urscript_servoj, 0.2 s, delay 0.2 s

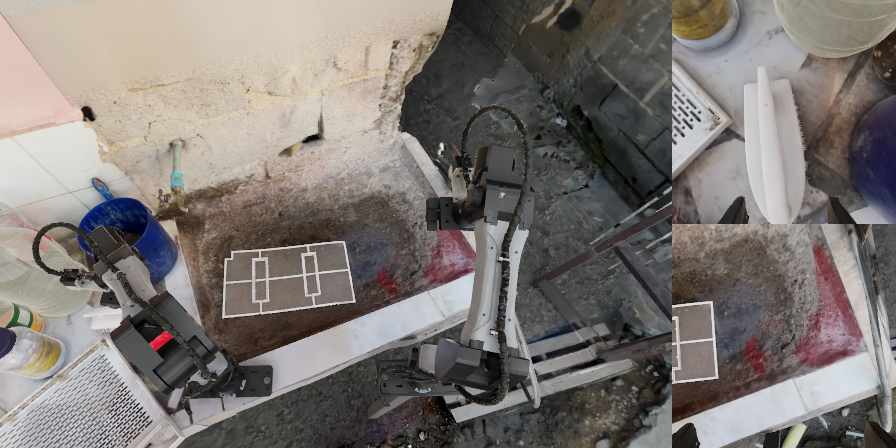R joints -13 77 97 -84 -7 -12, 273 -273 313, 45 2 -89, 0 -100 -2, 93. L joints 43 81 55 -39 -24 -42, 183 498 128, -1 55 -83, 100 1 -1, 47. Camera -137 -9 965, 52 -2 -85, -3 -100 1
servoj([-0.2300, 1.3409, 1.6930, -1.4654, -0.1190, -0.2021]) # right
rq_move(0) # right
servoj([0.7576, 1.4181, 0.9522, -0.6890, -0.4214, -0.7336]) # left
rq_move(126) # left

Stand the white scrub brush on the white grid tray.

servoj([0.8158, 1.5447, 0.8384, -0.4514, -0.4464, -0.7596]) # left
rq_move(127) # left
